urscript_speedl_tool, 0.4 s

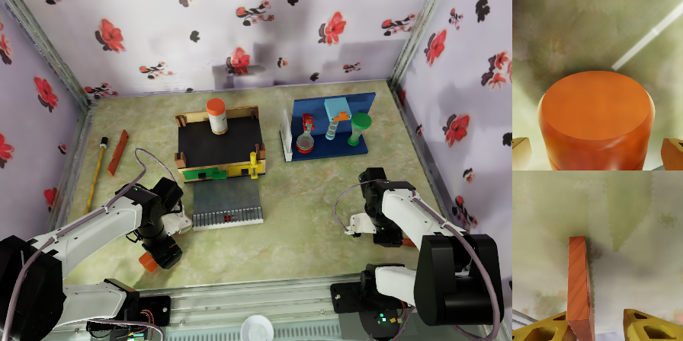R 355 807 285, 48 88 -4, 16 -4 99, 25. L -270 805 245, -10 99 -10, 72 1 -69, 75. Camera 841, -2 85 52, 100 2 0

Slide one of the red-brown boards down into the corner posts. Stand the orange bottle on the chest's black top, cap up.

speedl(in_tool([-0.002, -0.015, 0.016, 0.06, -0.02, 0.01]), a=5) # right
rq_move(185) # right
speedl(in_tool([-0.014, 0.004, 0.015, -0.03, -0.06, 0.00]), a=5) # left
rq_move(45) # left
